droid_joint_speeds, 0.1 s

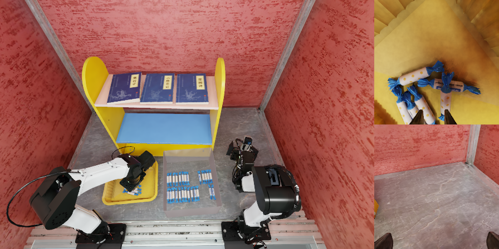R joints -1 91 15 62 11 6, 372 -344 115, 95 -21 -23, -23 -97 -5, 93. L joints -38 88 48 -53 -18 -94, 207 203 48, 14 27 -95, 82 -57 -4, 21. Camera -118 -62 887, 63 0 -77, -1 -100 -1

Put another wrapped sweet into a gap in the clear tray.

[0.00, 0.00, 0.00, 0.00, 0.00, 0.00, 0.00, 0.00, 0.07, -0.10, 0.18, 0.00, -0.01, 0.77]
